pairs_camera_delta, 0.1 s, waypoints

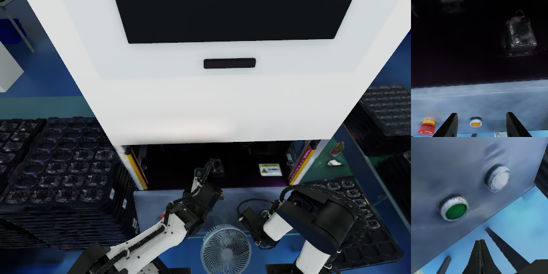R 256 361 859, 34 17 92, 84 38 -38, 0. L -26 206 773, -1 -13 99, 100 5 1, 48. Camera 1045, -1 -63 -77

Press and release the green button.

R: position x=-5 y=-11 z=+2 rotation rx=+2.8 ry=-1.6 rz=+0.0 grip=+1 | L: position x=+1 y=-29 z=-12 rotation rx=+6.1 ry=+0.1 rz=-3.7 grip=+1
